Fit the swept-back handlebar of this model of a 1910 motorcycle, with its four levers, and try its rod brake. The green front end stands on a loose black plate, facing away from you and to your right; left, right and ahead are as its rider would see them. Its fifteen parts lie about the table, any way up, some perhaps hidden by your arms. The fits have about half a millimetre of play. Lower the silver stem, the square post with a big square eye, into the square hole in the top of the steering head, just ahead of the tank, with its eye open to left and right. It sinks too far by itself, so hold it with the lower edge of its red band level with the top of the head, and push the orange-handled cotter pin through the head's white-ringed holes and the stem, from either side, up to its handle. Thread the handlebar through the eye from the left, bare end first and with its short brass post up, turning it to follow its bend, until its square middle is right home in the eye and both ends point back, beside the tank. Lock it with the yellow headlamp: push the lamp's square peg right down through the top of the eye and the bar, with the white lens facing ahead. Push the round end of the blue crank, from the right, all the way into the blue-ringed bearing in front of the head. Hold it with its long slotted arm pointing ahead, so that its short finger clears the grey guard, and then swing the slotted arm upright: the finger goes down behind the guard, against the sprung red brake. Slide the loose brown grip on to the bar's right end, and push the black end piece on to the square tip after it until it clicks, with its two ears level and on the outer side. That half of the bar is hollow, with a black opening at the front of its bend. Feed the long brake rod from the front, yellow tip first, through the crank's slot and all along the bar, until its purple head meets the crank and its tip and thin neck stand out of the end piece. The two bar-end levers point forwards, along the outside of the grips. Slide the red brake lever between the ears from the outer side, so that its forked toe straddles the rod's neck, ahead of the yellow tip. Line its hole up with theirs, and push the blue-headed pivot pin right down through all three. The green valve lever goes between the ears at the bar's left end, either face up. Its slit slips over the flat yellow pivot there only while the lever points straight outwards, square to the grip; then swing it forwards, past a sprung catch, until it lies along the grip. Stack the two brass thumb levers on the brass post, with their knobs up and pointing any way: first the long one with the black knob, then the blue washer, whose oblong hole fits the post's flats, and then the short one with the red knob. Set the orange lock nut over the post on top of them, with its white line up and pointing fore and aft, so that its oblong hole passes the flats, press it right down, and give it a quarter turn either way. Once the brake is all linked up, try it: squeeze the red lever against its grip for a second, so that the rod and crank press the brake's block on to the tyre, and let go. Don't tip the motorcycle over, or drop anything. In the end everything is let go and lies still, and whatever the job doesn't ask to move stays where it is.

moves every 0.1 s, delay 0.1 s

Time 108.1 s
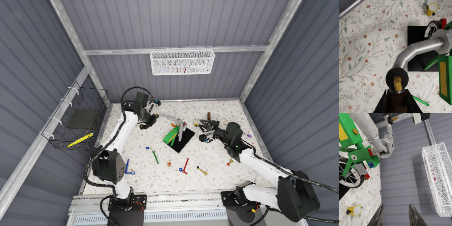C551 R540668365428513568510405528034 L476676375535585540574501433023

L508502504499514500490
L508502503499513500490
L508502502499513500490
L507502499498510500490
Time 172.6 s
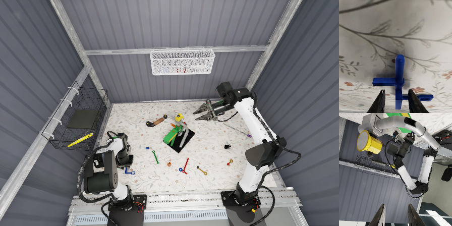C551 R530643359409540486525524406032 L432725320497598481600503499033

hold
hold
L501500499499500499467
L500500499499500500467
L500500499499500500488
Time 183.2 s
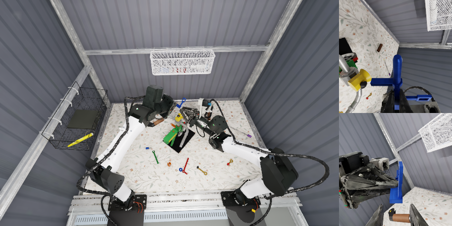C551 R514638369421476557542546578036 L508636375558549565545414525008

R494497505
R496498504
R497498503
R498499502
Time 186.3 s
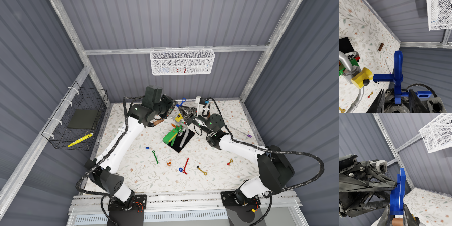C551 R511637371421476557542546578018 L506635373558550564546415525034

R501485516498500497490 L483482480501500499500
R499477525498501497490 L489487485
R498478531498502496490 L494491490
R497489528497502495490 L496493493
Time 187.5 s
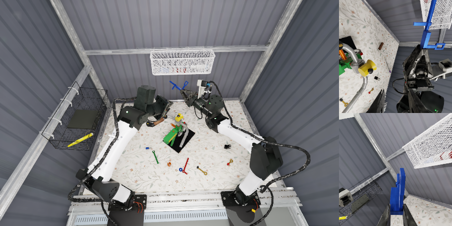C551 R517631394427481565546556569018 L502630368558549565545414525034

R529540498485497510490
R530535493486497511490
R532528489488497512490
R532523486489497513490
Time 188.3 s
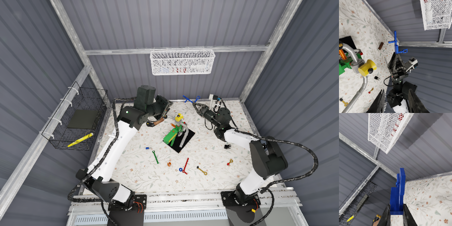C551 R537657393430490571534582546018 L502630368558549565545414525034

R529520474489498514490
R529520473489498514490
R519509479493498511490
R516510475492498511490
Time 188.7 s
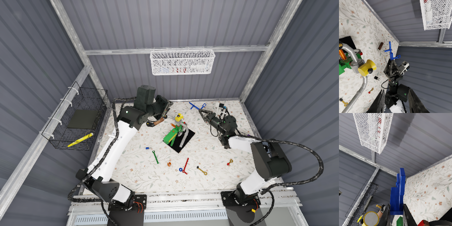C551 R547667389432492573525591533018 L502630368558549565545414525034

R514513470490498511490
R516519467488499511490
R509519464487498512490
R501518461486496512490
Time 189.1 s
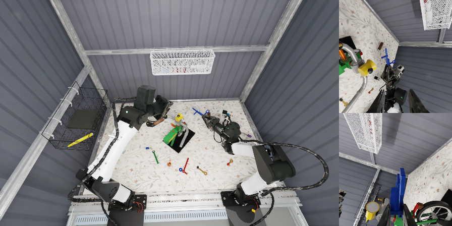C551 R551673381433495574517596522018 L502630368558549565545414525034

R497515461488496511490
R491511460489495510490
R484508459490493509490
R483507462491494508490
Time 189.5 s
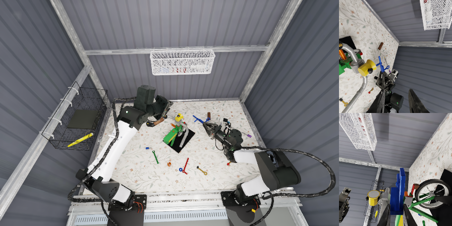C551 R549678370430498571508599510018 L502630368558549565545414525034

R486507468492495506490
R490509474493497505490
R492510478493498504490
R494511480494499503490
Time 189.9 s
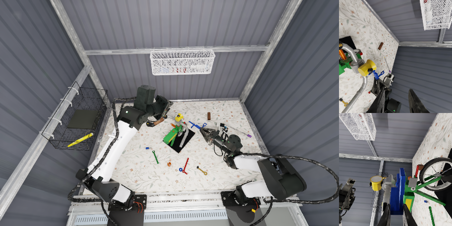C551 R544678363426499567502600505018 L502630368558549565545414525034

R494508486495499502490
R495507491496499501490
R494507495497499501490
R493507496497499501490
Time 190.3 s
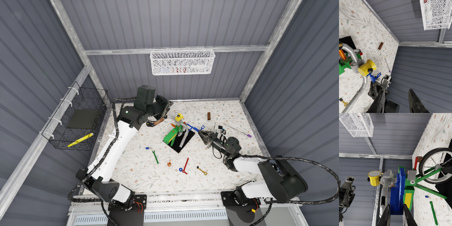C551 R542679360425499566501600503018 L502630368558549565545414525034

R492508497497499500490
R492505498497499501490
R495502499
R497500499
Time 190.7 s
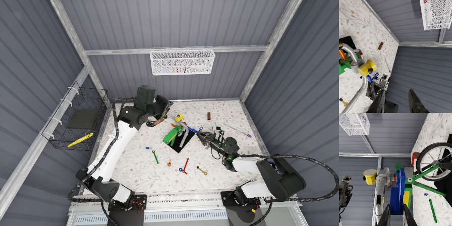C551 R539681360424501565501600500018 L502630368558549565545414525034

R499500499
hold
hold
hold
hold
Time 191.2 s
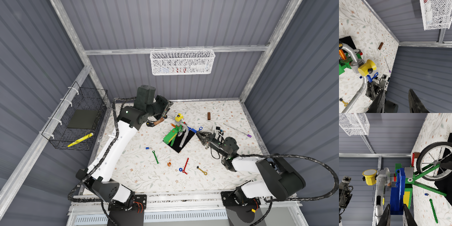C551 R539681360424501565501600499018 L502630368558549565545414525034

hold
hold
hold
R500501501
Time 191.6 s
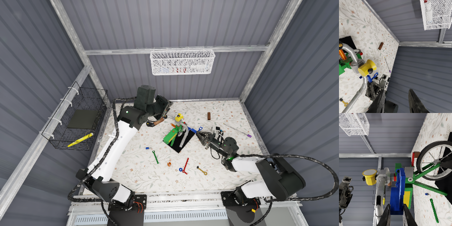C551 R539681360424501565500600499018 L502630368558549565545414525034

R499501502501501499490
R498501502
R497500503
R497500503
R496500504
R496499504
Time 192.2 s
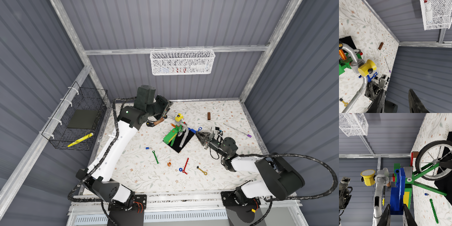C551 R538682360425502566501600498018 L502630368558549565545414525034

R497498504
R497497505
R497496505
R497497505
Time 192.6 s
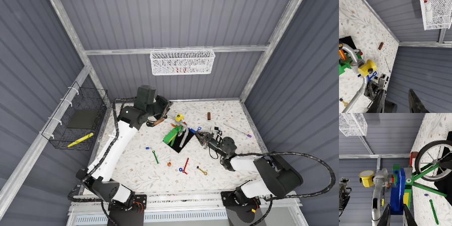C551 R537682361425502566501600498018 L502630368558549565545414525034

R497497504
R497498504
R497498504
R497497504
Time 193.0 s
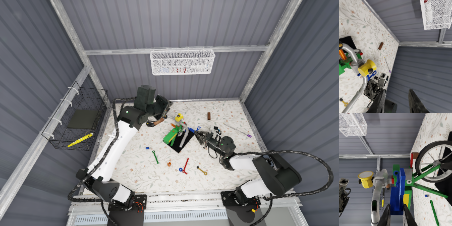C551 R536682362425502566501600498018 L502630368558549565545414525034

R496497504
R497497503
R498497503
R499497502
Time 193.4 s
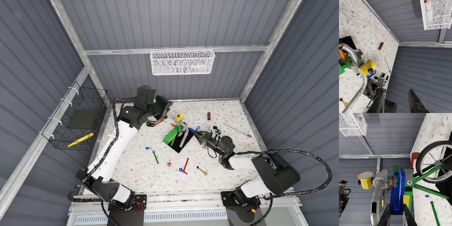C551 R536682362425502566501600498018 L502630368558549565545414525034

R499498502
R499498502
R499497502
R499498502
R499498502
R499497502
R499497502
R499497502
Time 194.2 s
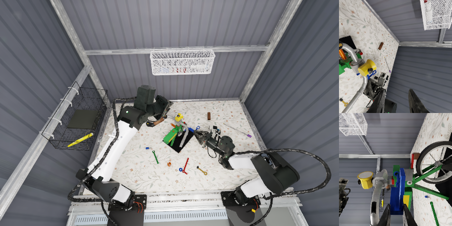C551 R536682362425502566501600499018 L502630368558549565545414525034

R499498501
R500498501
R500498500
R500498500
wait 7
R501498499
R503498498
R505499495
R507499493
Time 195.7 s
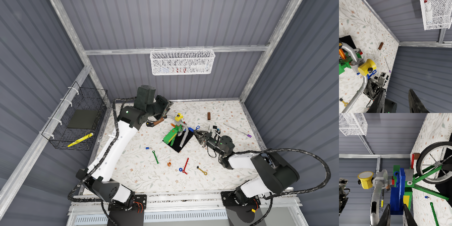C551 R535681362425501566501600500018 L502630368558549565545414525034

R507501493
R507506493499501500490
R506511492
R506513492497500499490
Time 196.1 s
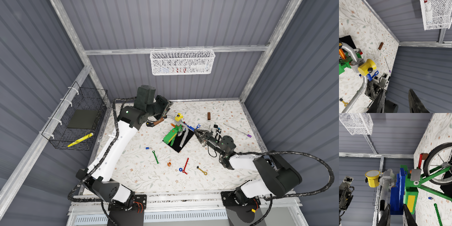C551 R536678362425497566499600504018 L502630368558549565545414525034

R507514493496501498490
R507516493496500498490
R506516493495500498490
R506518493495500498490
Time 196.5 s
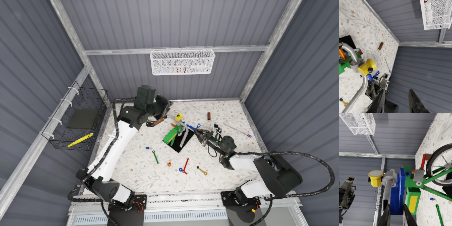C551 R536678362425497566499600504018 L502630368558549565545414525034

R505515494495500498490
R503510496497500499490
R502504499
R501503500
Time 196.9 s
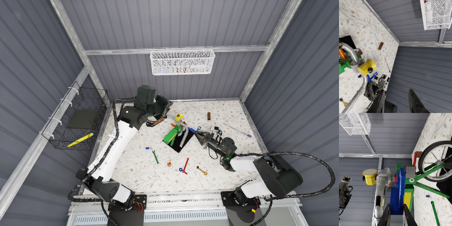C551 R537681360425500566501600501018 L502630368558549565545414525034

R501502500
R500502500
R500502499
hold
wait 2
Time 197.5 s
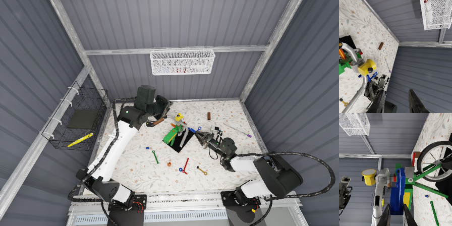C551 R537681360425500567501600501018 L502630368558549565545414525034

hold
R499501501
R499501502499498500490
R499500503
R498500505
R497499506
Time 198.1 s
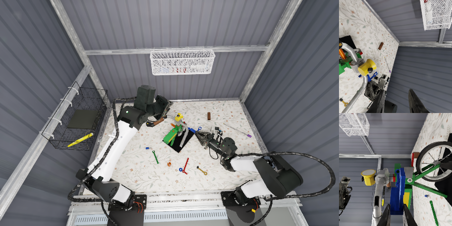C551 R538682360425501566501600500018 L502630368558549565545414525034

R496498507
R495497507
R493495506
R493495506
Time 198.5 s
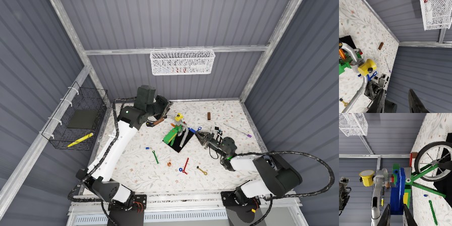C551 R538682361425502566501600499018 L502630368558549565545414525034

R492496506
R493496507
R493497507
R493496507
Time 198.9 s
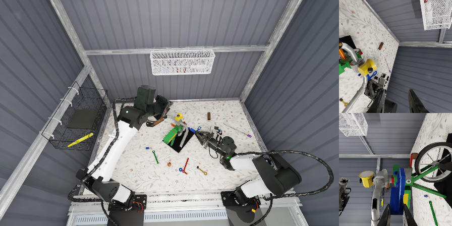C551 R537682362425502566501600499018 L502630368558549565545414525034

R492495507501499500490
R493495506
R493495505
R494496504
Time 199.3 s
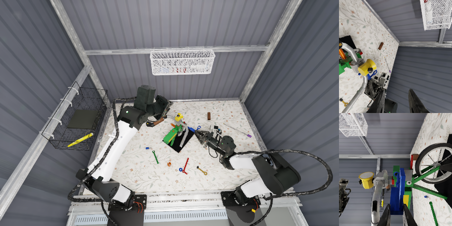C551 R537682362425502566501600499018 L502630368558549565545414525034

R494497504
R494496504
R494497503
R496498501
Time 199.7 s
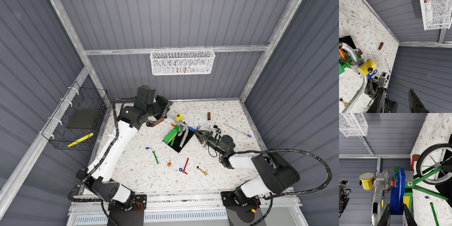C551 R536681363424501565501600499018 L502630368558549565545414525034

R498500501
R498499501
hold
hold
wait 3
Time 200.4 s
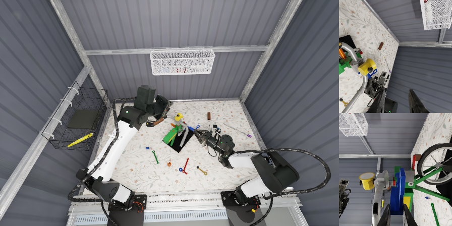C551 R536681364425501566501600499018 L502630368558549565545414525034

hold
R500499499
R500499498
R499499498
R499498498
R498499497
R498500497500498500490
R498499498
R498498498
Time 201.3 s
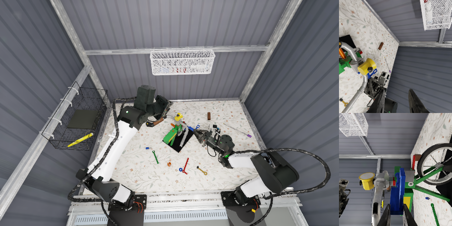C551 R535681364425501566501600499018 L502630368558549565545414525034

R498499499
R499500499
hold
hold
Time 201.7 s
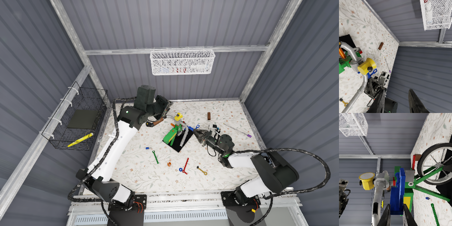C551 R535681364424501565501600499018 L502630368558549565545414525034

hold
R502501498
R502500498
R502500498
R501500497
R500500497
R500501497
R500500497
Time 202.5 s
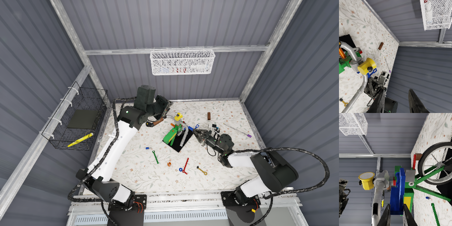C551 R535681364424501565501600499018 L502630368558549565545414525034

R500500497
R500500497
R500500498
hold
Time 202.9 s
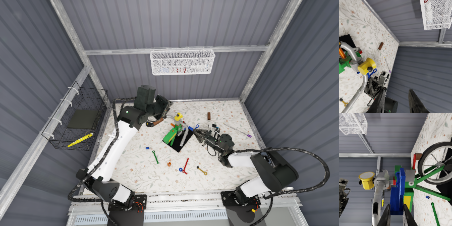C551 R535681364423501564501600499018 L502630368558549565545414525034

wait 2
R499500501
R499500503
R499500503
R499500503
R499499503
R499500503
R499500503
R499500503
R499500503
R499499503
R499499503
R499499503
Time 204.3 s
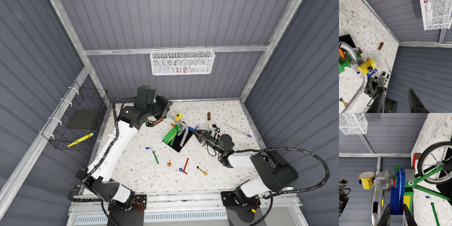C551 R535681364423501564501600500018 L502630368558549565545414525034

R499499502
hold
hold
hold
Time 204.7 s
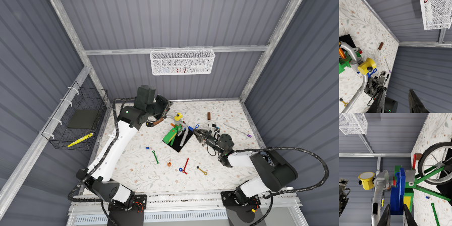C551 R535681364423501564501600500018 L502630368558549565545414525034

R499500504
R498501507
R494501508500499500490
R493501507
R493501507
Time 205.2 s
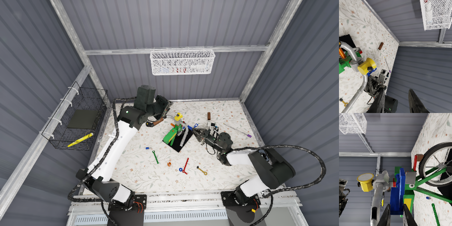C551 R533681366422501563501600499018 L502630368558549565545414525034

R493501506
R495501505
R495501504
R494501504
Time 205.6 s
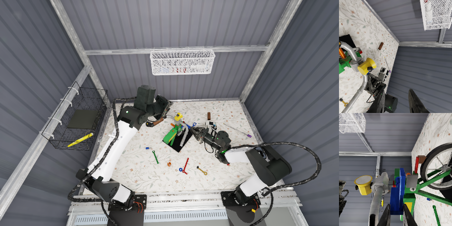C551 R531681368422501562501600500018 L502630368558549565545414525034

R494500504
R495501504
R496501503
R496501503
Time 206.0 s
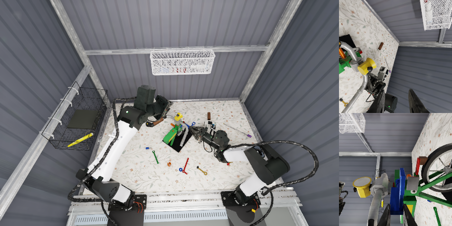C551 R529681369422501562501600500018 L502630368558549565545414525034

R496500503
R497500502
R498500501
hold
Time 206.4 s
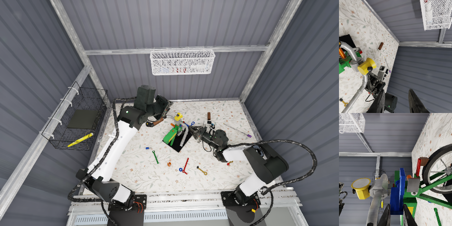C551 R529681370422501562501600500018 L502630368558549565545414525034

hold
hold
hold
hold
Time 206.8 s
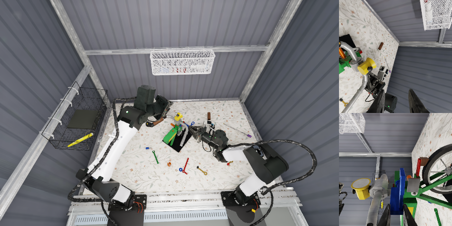C551 R528681370422501563501600500018 L502630368558549565545414525034

hold
hold
hold
hold
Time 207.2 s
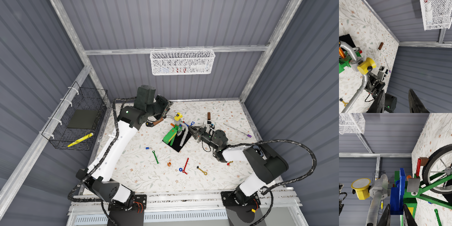C551 R528681370423501563501600500018 L502630368558549565545414525034

R500501500506500495490
R500501501513500490490
R500501501517500487490
R500501500519500485490
R499501500520500484490
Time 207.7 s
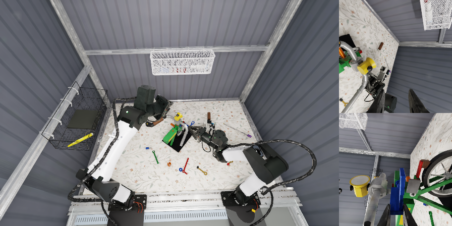C551 R528681369423501563511599511018 L502630368558549565545414525034

R500501500521500484490
R500501500521501484490
R500501500521501484490
R500501500521501484490
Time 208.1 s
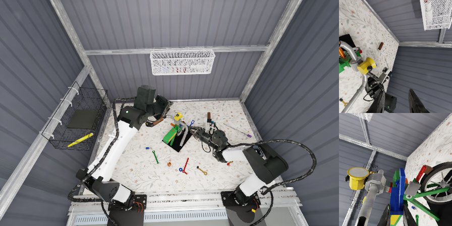C551 R528681369423501563525592529018 L502630368558549565545414525034

R500502500521500484490
R500502500521500484490
R500502500521500484490
R501502500521501484490
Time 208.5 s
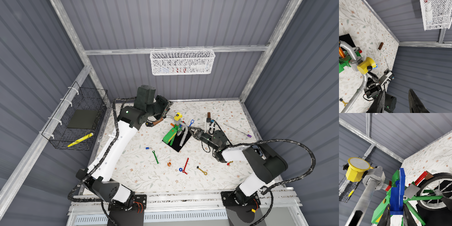C551 R527681369423501563538580546018 L502630368558549565545414525034

R501502500521501484490
R501502500521501484490
R501502499521500484490
R501502499521500484490
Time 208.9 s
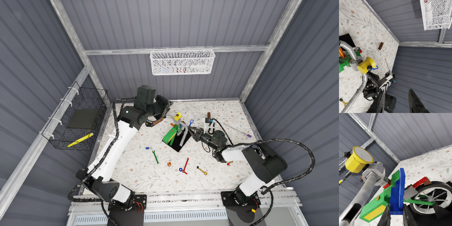C551 R527681368423500563549564560018 L502630368558549565545414525034

R501502499521501484490
R501502500521501484490
R502502500521501485490
R502502500521501485490
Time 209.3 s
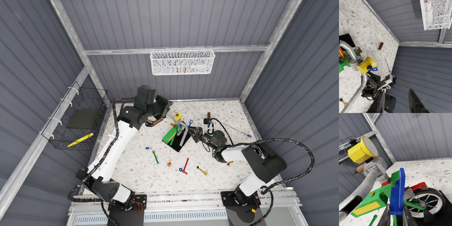C551 R526682368422500563557543570018 L502630368558549565545414525034

R502502499521500485490
R503502499520501484490
R503502500520501484490
R503502500520501485490
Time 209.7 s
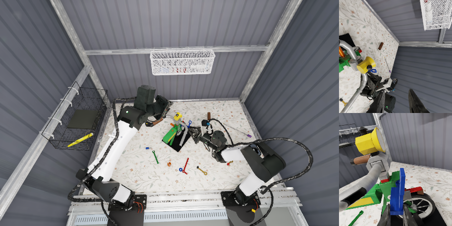C551 R526682368422500563562520576018 L502630368558549565545414525034

R504502500519501486490
R504501500514501490490
R504501500508501494490
R504501500504501497490
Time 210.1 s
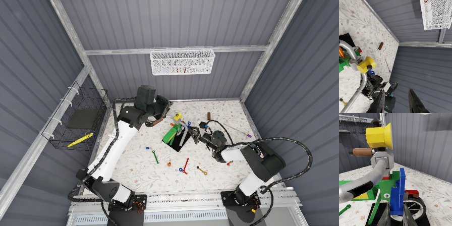C551 R525682368422500563563501578018 L502630368558549565545414525034

R504501500
R504501500
R504501500
R504501500
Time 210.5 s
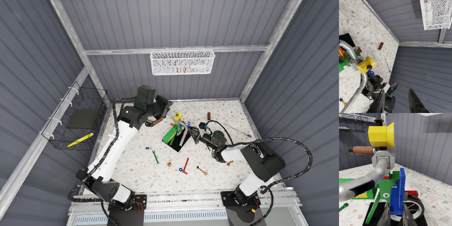C551 R525683368422500563563499578018 L502630368558549565545414525034

R503501500
R503501500
R503501500
R503501500
hold
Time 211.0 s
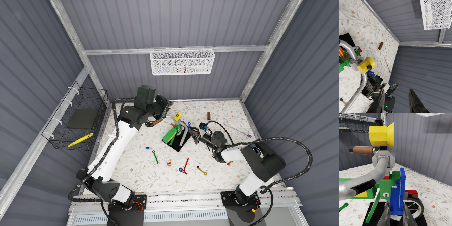C551 R526683367422500563563499578018 L502630368558549565545414525034

hold
hold
R499500500
hold
R498501501
R498500501
R498500502
R499500502
R499500502
R499500502
R499500502
R500500502
R500500502
R500500502
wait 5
R500500501500499500528
R500500500500499500528
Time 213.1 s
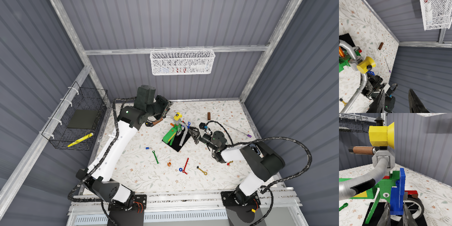C551 R526683368422499563563499578022 L502630368558549565545414525034

R500500499500499500522
R500502498
R512509492496502499500
R525515486493504498500
R524515486493504498500
